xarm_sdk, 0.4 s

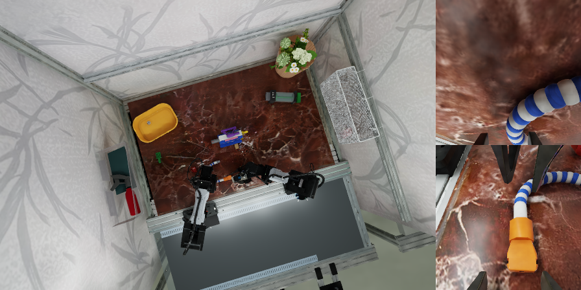R 141 60 21, -7 83 -55, 100 6 -3, 45. L 148 178 28, -11 -28 -95, 91 -41 2, 31. Camera 285 116 1378, 5 -1 -100, -27 -96 0
right.set_servo_cartesian([141.2, 60.5, 20.8, -176.5, -56.4, 90.6])
right.set_gripper_position(411)
left.set_servo_cartesian([148.0, 178.0, 27.5, 179.1, 17.6, 65.2])
left.set_gripper_position(283)

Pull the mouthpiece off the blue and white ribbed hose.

right.set_servo_cartesian([147.7, 76.9, 21.4, -178.7, -57.7, 91.5])
right.set_gripper_position(416)
left.set_servo_cartesian([150.7, 172.6, 15.2, 178.5, 17.8, 64.9])
left.set_gripper_position(291)
